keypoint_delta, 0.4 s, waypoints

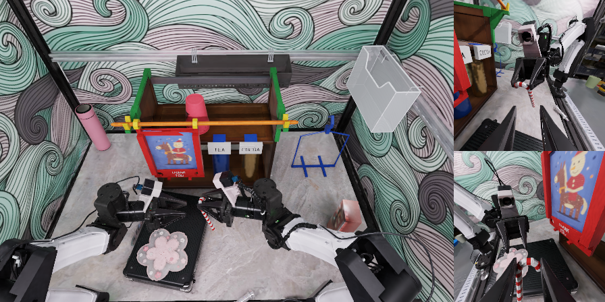R -69 649 373, -97 11 21, 23 21 95, 37. L -134 660 356, 100 2 6, 6 -14 -99, 36. Camera 880, -1 76 65, 100 1 0

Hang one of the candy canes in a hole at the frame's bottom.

R501484501507486529488466459 L501505497500500502501501493
